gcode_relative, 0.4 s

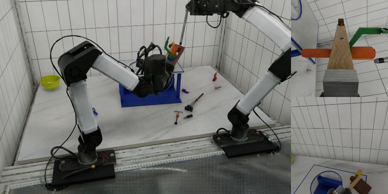R 275 -155 487, 94 28 -18, 26 -96 -11, 11. L 218 -57 264, 87 -50 0, -13 -23 97, 24. Camera -759 259 685, 85 -19 -49, -22 -98 0

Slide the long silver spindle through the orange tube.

T1 G91 G1 X0.0 Y0.0 Z0.0 A0.0 B-0.1 C-0.2 S0.0
T2 G91 G1 X0.0 Y0.0 Z0.0 A0.0 B0.0 C0.0 S0.0
